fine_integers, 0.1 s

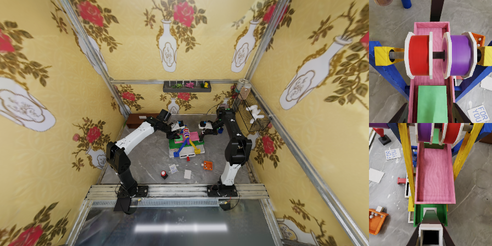R 337 -195 229, -2 66 -75, 99 14 9, 22. L 322 -3 230, 11 -64 -76, -99 -15 -1, 52. Camera -134 -53 893, 65 0 -76, 0 -100 -1
33664,-19513,22858,-16539,-19686,-7175,2191,32220,-322,22955,19667,-16960,7316,5164

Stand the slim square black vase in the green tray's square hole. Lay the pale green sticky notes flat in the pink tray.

34095,-19055,21705,-16990,-19673,-6212,0,31850,-264,23358,19716,-16902,7085,5117
